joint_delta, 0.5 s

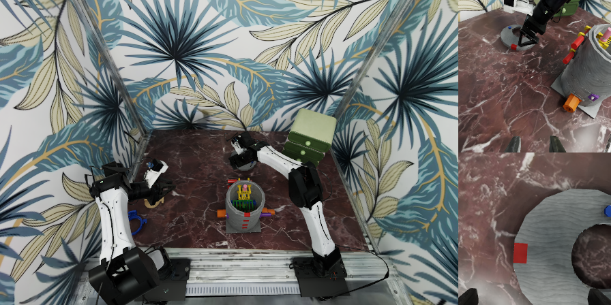R joints 31 134 113 -40 0 2, 487 -9 61, 39 25 -89, 49 -87 -3, 88. L joints 28 68 63 -74 57 67, 246 273 244, 45 -71 -54, -77 -62 17, 22. Camera -99 68 890, 61 -2 -79, -1 -100 2

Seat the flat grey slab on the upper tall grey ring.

R501505493536524513501 L504491501470527512499
